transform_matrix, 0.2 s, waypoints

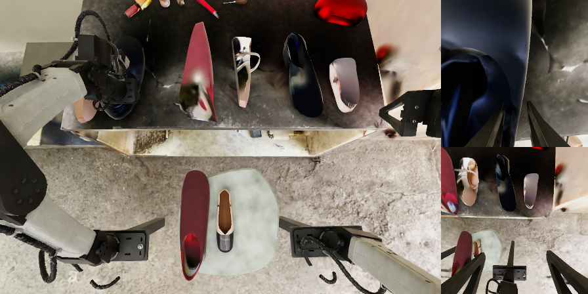R 275 -348 304, 43 3 -90, 3 -100 -2, 94. L 455 279 34, 30 -7 -95, -2 -100 6, 34. Camera 135 2 638, 23 -1 -97, -2 -100 1
right matrix: 0.904 0.032 0.425 0.275 0.022 -0.999 0.029 -0.348 0.426 -0.017 -0.904 0.304; gripper: 0.094
left matrix: 0.952 -0.018 0.304 0.455 0.002 -0.998 -0.065 0.279 0.305 0.063 -0.950 0.034; gripper: 0.034

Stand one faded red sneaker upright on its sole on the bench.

left matrix: 0.945 -0.024 0.327 0.454 0.003 -0.997 -0.083 0.275 0.328 0.079 -0.941 0.098
